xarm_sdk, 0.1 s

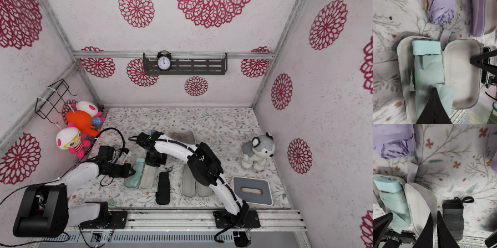R 248 88 62, 1 12 -99, -8 -99 -12, 7. L 214 209 46, 23 -55 -80, -18 -84 52, 0. Camera -140 -68 862, 65 -1 -76, 0 -100 0
right.set_servo_cartesian([247.8, 87.6, 62.3, -173.4, 0.1, -4.3])
right.set_gripper_position(61)
left.set_servo_cartesian([214.4, 208.7, 45.8, 147.2, -16.9, -1.5])
left.set_gripper_position(0)

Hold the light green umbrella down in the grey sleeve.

right.set_servo_cartesian([245.7, 87.8, 63.5, -176.1, 0.0, -5.3])
right.set_gripper_position(42)
left.set_servo_cartesian([208.3, 211.9, 35.1, 149.1, -15.3, -2.0])
